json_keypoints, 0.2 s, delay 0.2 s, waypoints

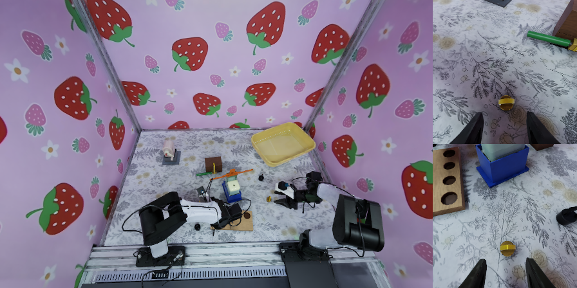R 228 -235 63, 25 73 -64, 95 -32 0, 43. L 210 128 60, 67 38 -64, 49 -87 0, 47. Camera -128 76 911, 64 -2 -77, -3 -100 0
{"right": {"points": [198.3, -322.4, 139.3, 198.0, -224.8, 62.7, 257.9, -245.1, 62.7]}, "left": {"points": [130.2, 82.9, 136.7, 227.0, 98.9, 59.9, 193.8, 157.6, 59.8]}}

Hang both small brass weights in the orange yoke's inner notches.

{"right": {"points": [204.1, -307.7, 119.3, 202.9, -209.8, 42.9, 263.8, -230.4, 42.6]}, "left": {"points": [140.9, 92.9, 112.3, 237.0, 109.0, 34.8, 204.4, 166.9, 34.9]}}
